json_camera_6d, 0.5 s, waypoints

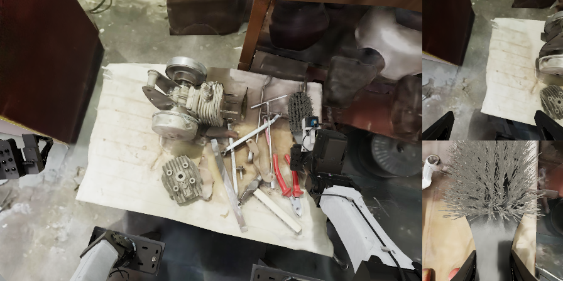R 276 24 743, 12 -30 95, 99 -1 -13, 38. L -358 6 471, -1 -30 95, 100 -4 0, 95. Camera 751, 0 -29 -96
{"right": {"position": [0.276, 0.024, 0.743], "rotation": [-0.050, -0.954, -0.297, 0.991, -0.011, -0.130], "gripper": 0.038}, "left": {"position": [-0.358, 0.006, 0.471], "rotation": [-0.042, -0.953, -0.301, 0.999, -0.043, -0.001], "gripper": 0.095}}

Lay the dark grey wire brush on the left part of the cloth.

{"right": {"position": [0.251, 0.041, 0.631], "rotation": [-0.127, -0.935, -0.330, 0.991, -0.103, -0.090], "gripper": 0.000}, "left": {"position": [-0.358, 0.006, 0.471], "rotation": [-0.041, -0.953, -0.301, 0.999, -0.043, -0.002], "gripper": 0.095}}
